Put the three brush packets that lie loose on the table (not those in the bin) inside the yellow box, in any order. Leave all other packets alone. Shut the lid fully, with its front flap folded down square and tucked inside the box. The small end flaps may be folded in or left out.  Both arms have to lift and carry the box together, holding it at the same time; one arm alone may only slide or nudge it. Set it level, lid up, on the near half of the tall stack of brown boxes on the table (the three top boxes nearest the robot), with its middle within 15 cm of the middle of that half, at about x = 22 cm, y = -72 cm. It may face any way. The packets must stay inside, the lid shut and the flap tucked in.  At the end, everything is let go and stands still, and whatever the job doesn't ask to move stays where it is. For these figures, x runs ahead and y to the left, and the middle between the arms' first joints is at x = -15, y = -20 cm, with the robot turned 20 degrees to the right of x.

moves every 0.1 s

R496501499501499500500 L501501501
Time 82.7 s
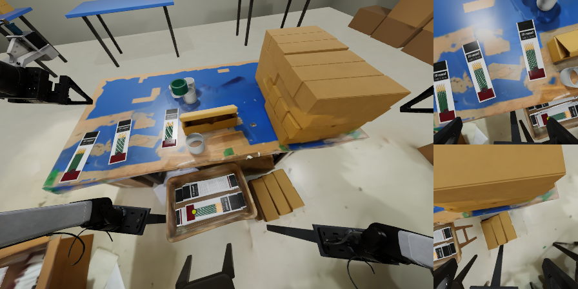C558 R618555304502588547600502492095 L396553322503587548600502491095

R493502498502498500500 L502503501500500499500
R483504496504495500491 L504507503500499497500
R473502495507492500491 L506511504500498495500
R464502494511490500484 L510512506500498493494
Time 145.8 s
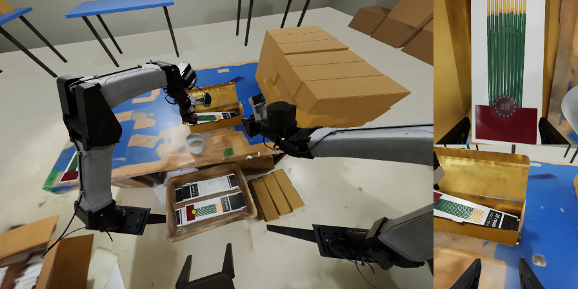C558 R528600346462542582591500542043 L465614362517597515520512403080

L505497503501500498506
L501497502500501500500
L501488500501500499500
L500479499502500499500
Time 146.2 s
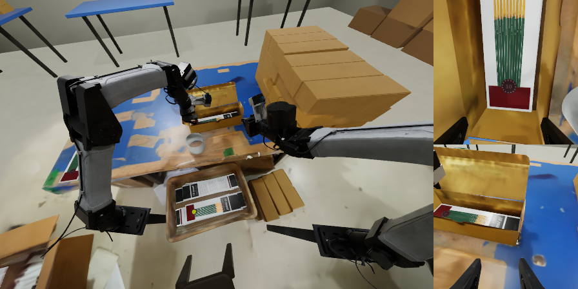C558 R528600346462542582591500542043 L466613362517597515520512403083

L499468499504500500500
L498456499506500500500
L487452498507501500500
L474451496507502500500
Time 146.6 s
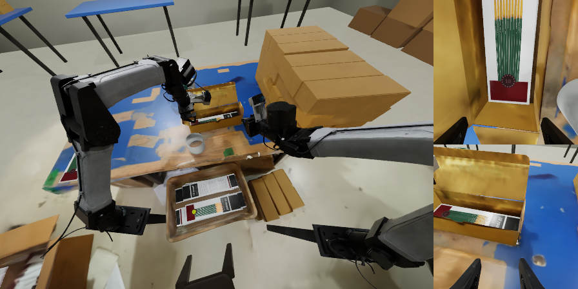C558 R528600346462542582591500542043 L465608361516597516519513403083

L462456495507502499500
L453465495506502498500
L455474498505502498500
L458478500505501497500
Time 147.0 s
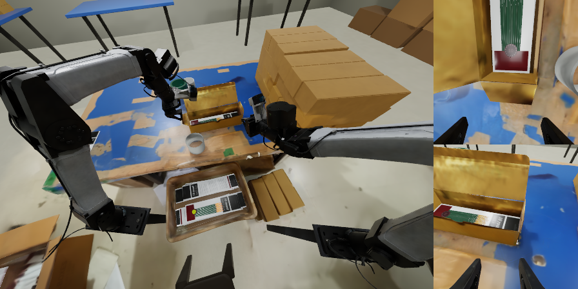C558 R528600346462542582591500542043 L450600358515597518520515403083

L462480500505500497500
L461480498504499496500
L472480501505499496500
L471483503505496496500
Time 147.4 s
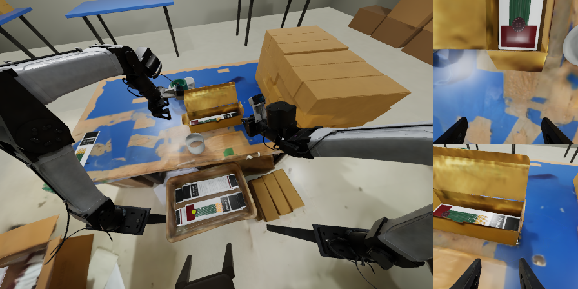C558 R528600346462542582591500542043 L438598358515597519524515404083

L468487504504494496500
L461489504503492496500
L467488505504493496500
L468488504504492496500
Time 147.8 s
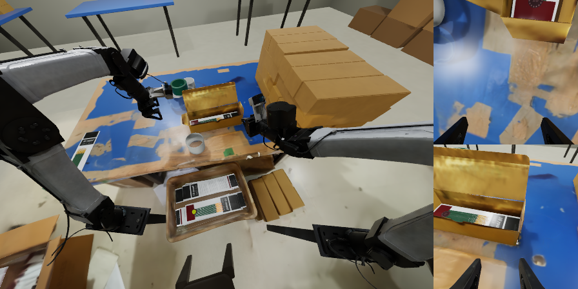C558 R528600346462542582591500542043 L426599359514597520534514407083

L468488502504492496500
L462489502504490495500
L468488502505491496500
L467489500505491496500
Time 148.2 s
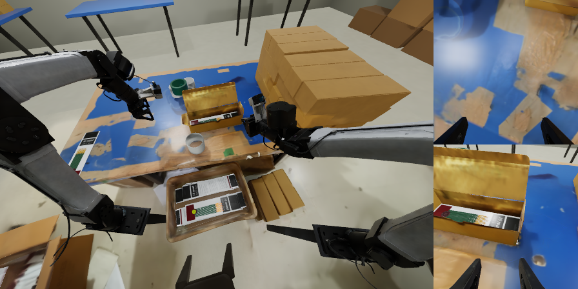C558 R528600346462542582591500542043 L415600359514597521544513411083

L467489499505490496500
L462489497505488495500
L468489499505490496500
L468489497505490496505
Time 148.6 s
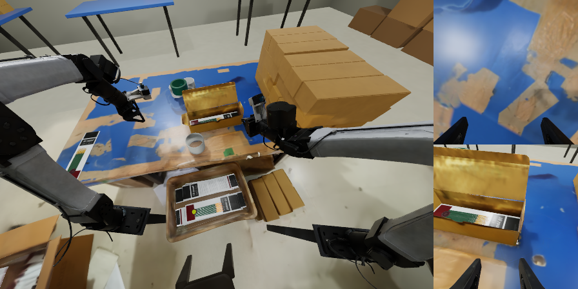C558 R528600346462542582591500542043 L403601357513596523555512417084

L468490496505490496505
L463491493504488496500
L469489495505490497500
L469490493505489497500
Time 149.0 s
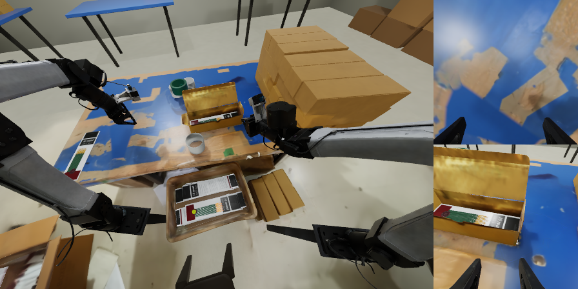C558 R528600346462542582591500542043 L392603354512596524564511424087

L469491491505489496500
L465491488505488496500
L470490492505489497500
L471491490506489497500
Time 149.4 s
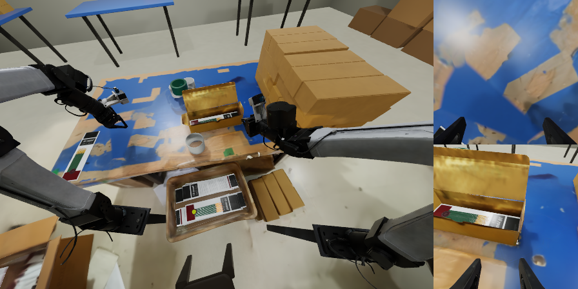C558 R528600346462542582591500542043 L381604350511596526573509433087

L471491487506489497500
L466492483506487497500
L471490488506489498500
L472491487506489498500
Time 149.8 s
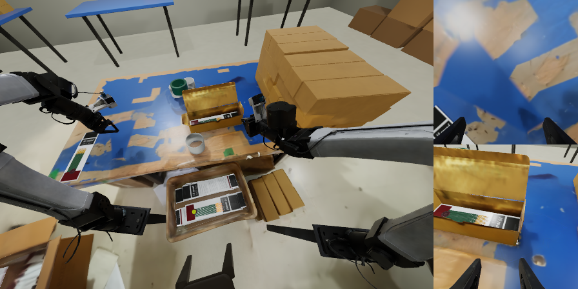C558 R528600346462542582591500542043 L371605343510596528582508443087

L473493485506489497500
L469494480506487497500
L473492485505489498500
L475492484506489498505
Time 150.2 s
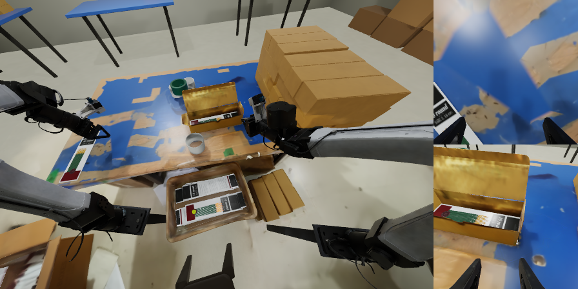C558 R528600346462542582591500542043 L361607337508595529589506454088

L476492482506489498505
L473494475506487498500
L476492481506489499500
L478493480506489499500
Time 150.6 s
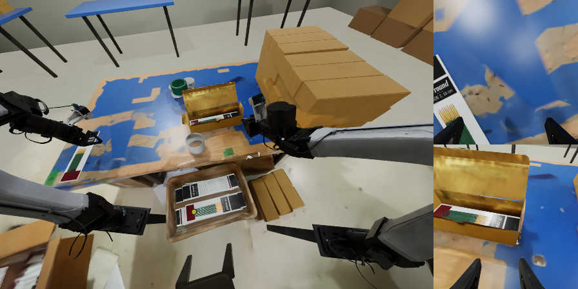C558 R528600346462542582591500542043 L353608328506595531594505466091

L478494478507488499500
L475496472507485498500
L479493479506488500500
L481493480506489500500
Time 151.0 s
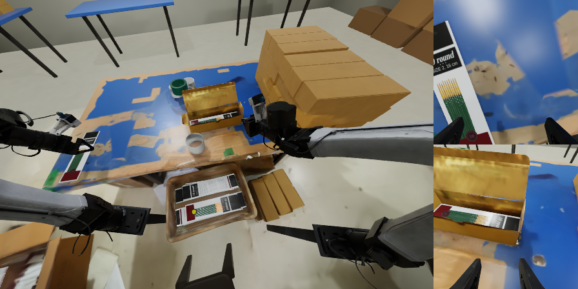C558 R528600346462542582591500542043 L346610319504594533598503480091

L482494477507488500500
L480496470507486499500
L477497464506483500500
L479497466507484500500
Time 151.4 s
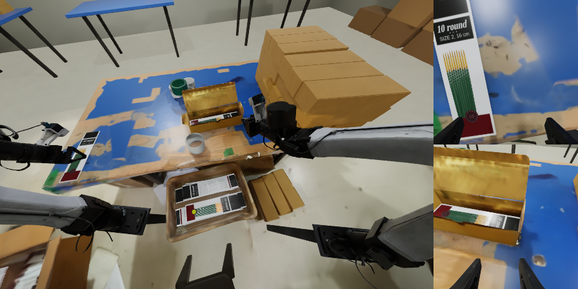C558 R528600346462542582591500542043 L340612307500594535600501496091

L482498469507486501500
L480503473506489501500
L478508478505492501500
L478510483505495501500
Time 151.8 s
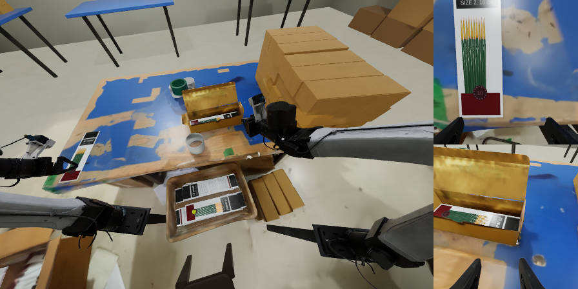C558 R528600346462542582591500542043 L334615297495593537599500511091

L479513490503498501500
L481512495
L482508500503502501500
L481503501503502502500
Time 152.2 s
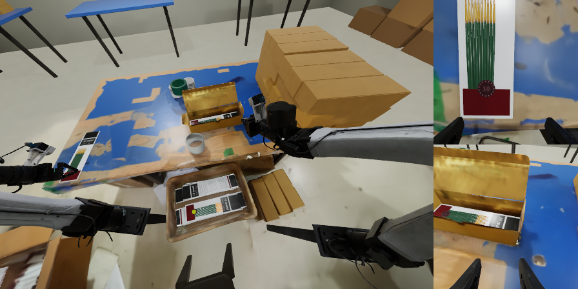C558 R528600346462542582591500542043 L331621294497593536599497513091

L480498502503501503500
L481496502504501504500
L484497501503501503500
L485499501503501502500
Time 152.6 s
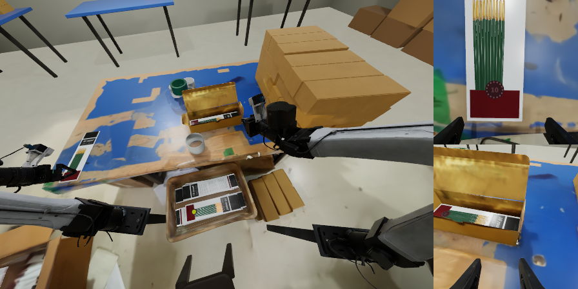C558 R528600346462542582591500542043 L328623293497593536599498513091

L486500501
L487499501502501502500
L489497502502501502500
L490494502503501502500
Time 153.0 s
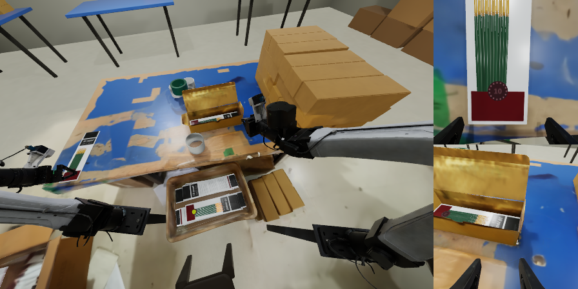C558 R528600346462542582591500542043 L326625293498593536599497513091

L490494502503501503500
L491494502503501502500
L492494502503501502500
L493494502502501502500
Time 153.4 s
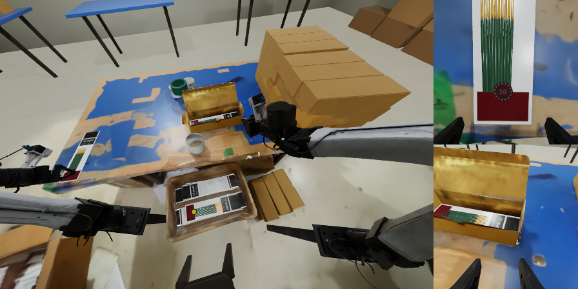C558 R528600346462542582591500542043 L324624293497593537599499513091

L497496502
L499498501
hold
hold
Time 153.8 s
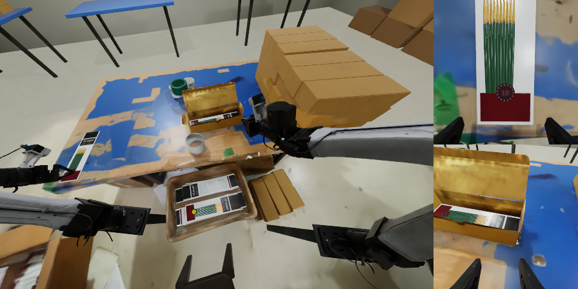C558 R528600346462542582591500542043 L324623294496592538599499512091

hold
L502506499
L504511498
L504518498
L507525497
L507526496
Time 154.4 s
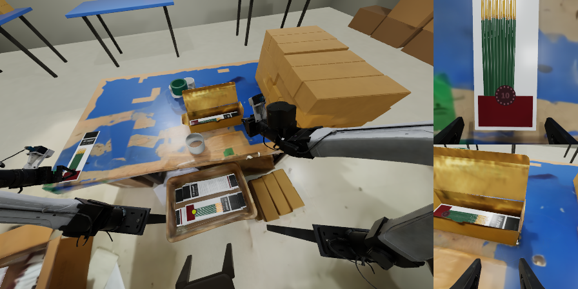C558 R528600346462542582591500542043 L324627294496592538599499512091

L506524497
L504519498500500499500
L504517498
L505514498
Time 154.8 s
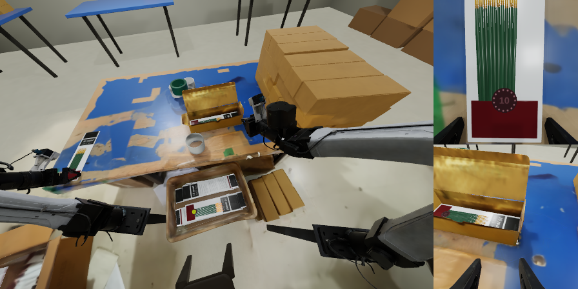C558 R528600346462542582591500542043 L324631294495592539599500512091

L508513497
L510513496498499497500
L510513496498500497500
L507511496497500497487
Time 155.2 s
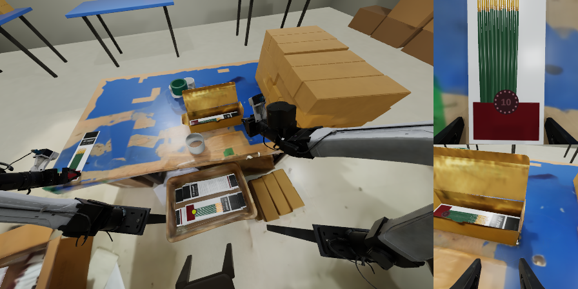C558 R528600346462542582591500542043 L324631294495591540599500512089

L504509497498500498487
L504509497497500498481
L505509496497499498488
L505509496497499498494
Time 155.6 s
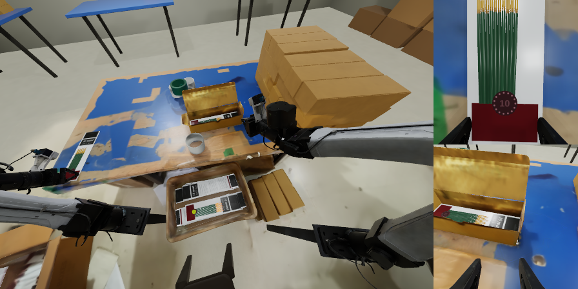C558 R528600346462542582591500542043 L323631294495591541599500512074

L505509496497499498494
L506509496497499498494
L511506495497500497490
L516503494497500495490
L518491496499501495490
L521478498501502495490
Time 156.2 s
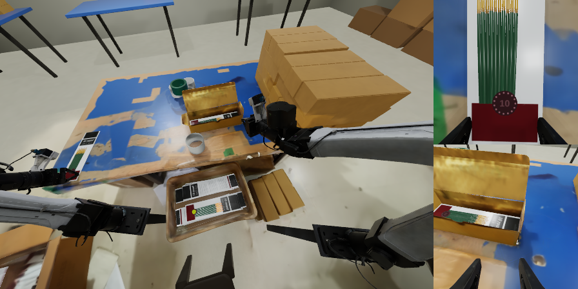C558 R528600346462542582591500542043 L324630294496591541599499512074

L529460503503506494490
L533444509507511496490
L533431516511515498490
L533425520513518499490
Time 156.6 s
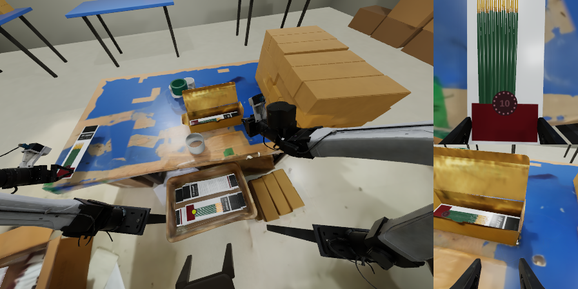C558 R528600346462542582591500542043 L331617295502590544600496504074

L530428521513518500490
L527434520513517500490
L521449515511513500490
L516460512509510500490
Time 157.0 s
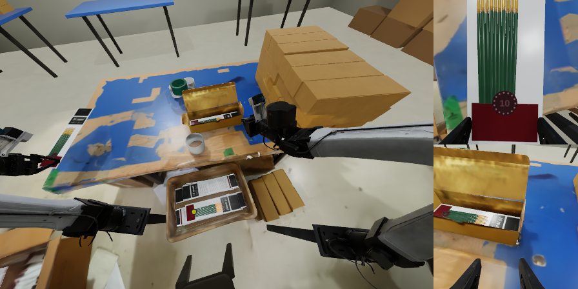C558 R528600346462542582591500542043 L334600299506585552599499490074

L514474508506507500490
L512481507505505500490
L510485506504503500490
L508485506504503501490
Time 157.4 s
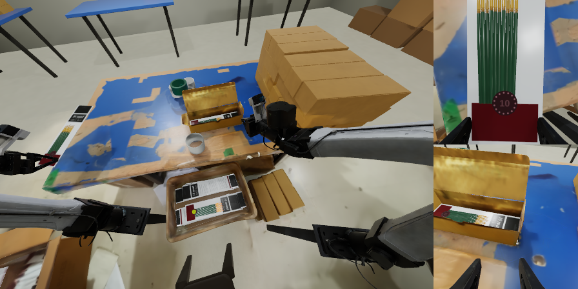C558 R528600346462542582591500542043 L336598300509584553599497487074

L507485506504502501490
L506485506504502501490
L505486505504502502490
L503490504503501501490
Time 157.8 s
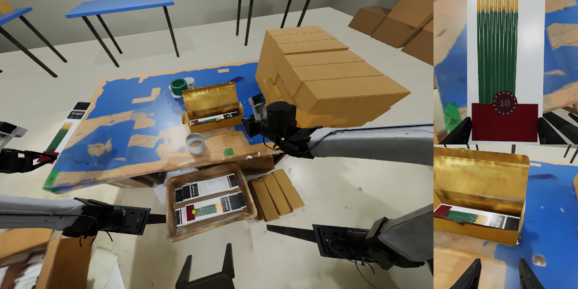C558 R528600346462542582591500542043 L337595301509583555599499485074

L502495502
hold
hold
L499502500
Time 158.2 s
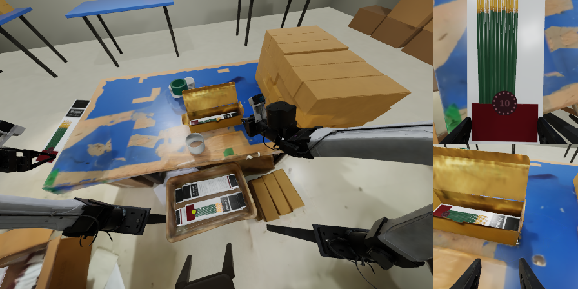C558 R528600346462542582591500542043 L338594301509582556599499485074

L499502500
L499502500
L499502500
L499502500
L499502500
L499502500
hold
L504501502500501500490
L510501505500503501490
L522500512500506502490
L533499516500508502490
L530497513500506502490
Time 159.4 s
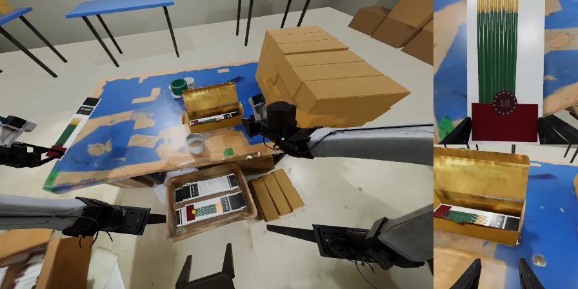C558 R528600346462542582591500542043 L345594306514582555597500476074

L530496513500506503490
L531498513500506503490
L537500516500507502490
L526501510499504502490
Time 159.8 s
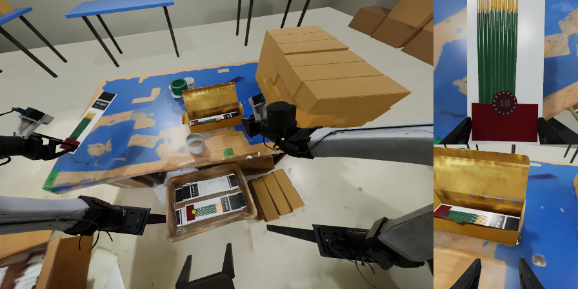C558 R528600346462542582591500542043 L357592313518581555594502466074

L523501510500503503490
L525501511499504503490
L531501514499506503490
L534499516499507504490
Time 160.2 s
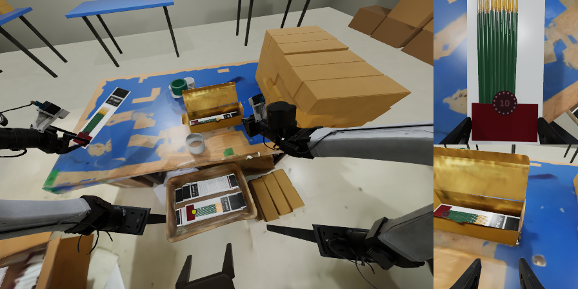C558 R528600346462542582591500542043 L367591318522581554590504457074

L533500516500506504490
L529501514499504504490
L528501515499504504490
L528501516500504505490
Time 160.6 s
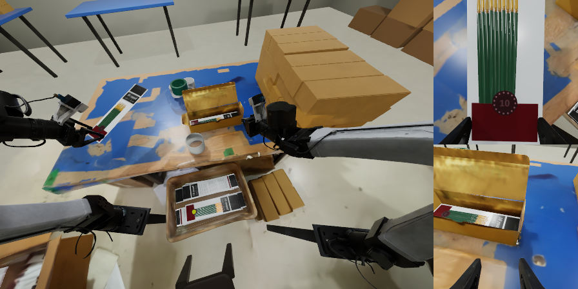C558 R528600346462542582591500542043 L380590324527581551584505447074

L525501515500503505490
L526500516501503505490
L526499517501503505490
L524499518501504505490
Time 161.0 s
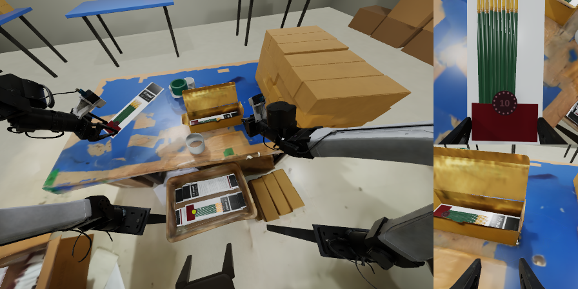C558 R528600346462542582591500542043 L393589329531582548578507438074

L524498519502504505490
L524497523502504505490
L525495526503504506490
L526494528503504506490
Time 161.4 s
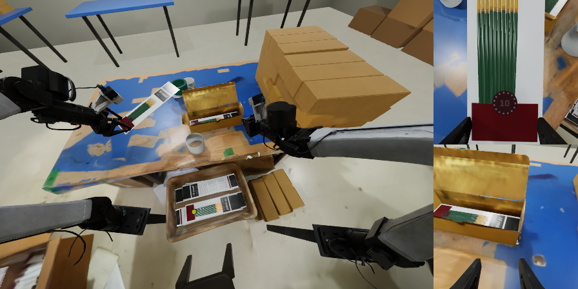C558 R528600346462542582591500542043 L405589334535583544571508430074

L526494528504504506490
L527494529504504505490
L515495523504501505490
L515494523504502505490
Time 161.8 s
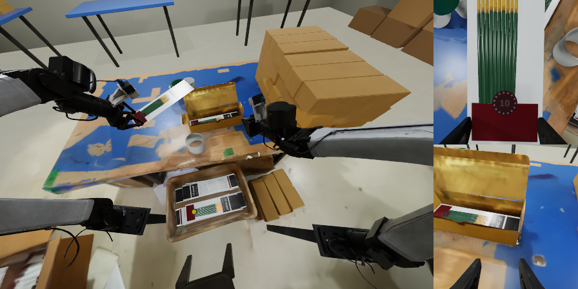C558 R528600346462542582591500542043 L416588340537583542563510423074

L519494525504503505490
L527493529504505505490
L519496522504503504490
L518496522504502504490
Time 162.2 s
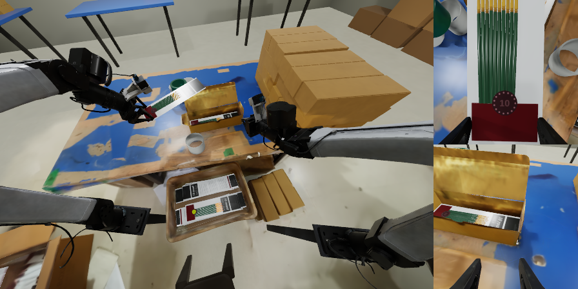C558 R528600346462542582591500542043 L426587345539583539556512418074

L520495524504503505490
L528493529505505505490
L533494529504507505490
L531496526503506505490
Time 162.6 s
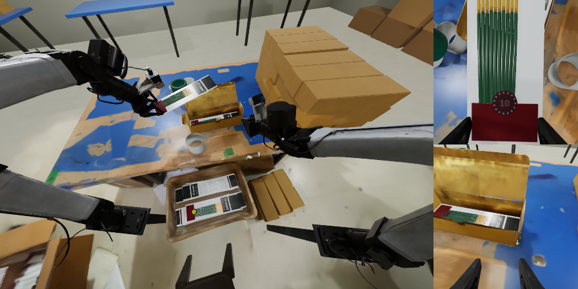C558 R528600346462542582591500542043 L437585352541583537547516413074

L526496525503505505490
L527498523502506506490
L527500522502506507490
L519501518502504506490
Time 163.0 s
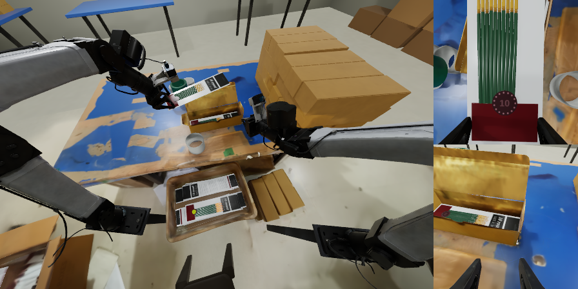C558 R528600346462542582591500542043 L449584359543583535539518410074

L515506513500505510490
L512509510499505513490
L507508510500504512490
L504515503498504514490
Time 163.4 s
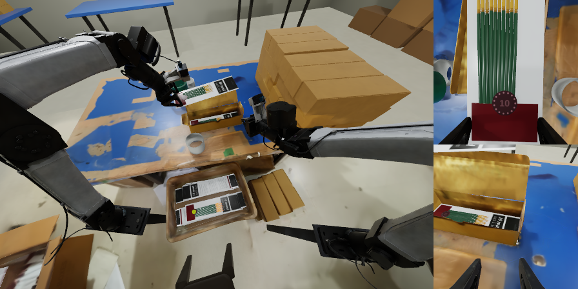C558 R528600346462542582591500542043 L456585361539587531531519407074

L499517500497503516490
L498517502498503517490
L497514502499502514490
L495513500499501513490
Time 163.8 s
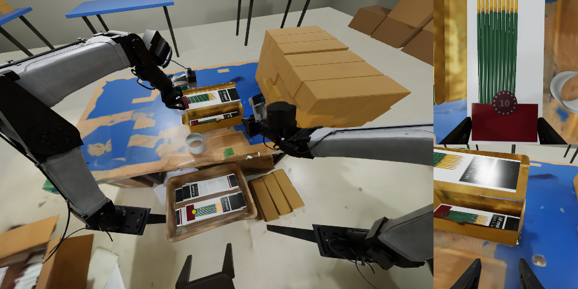C558 R528600346462542582591500542043 L458589360531592526524519405074

L493511502499501513490
L495510503499501513490
L496511503499501513490
L494511501499501511490
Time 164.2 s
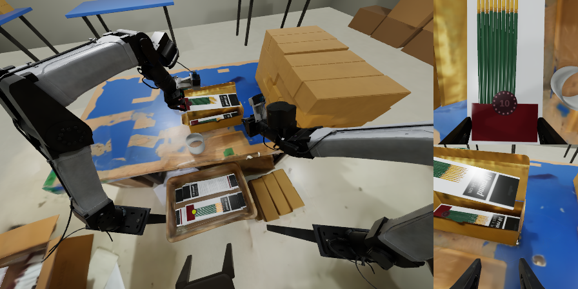C558 R528600346462542582591500542043 L460590360524594524520519404074

L493510501499500510490
L493509502500500509490
L494507504501500508490
L494506504501500507490
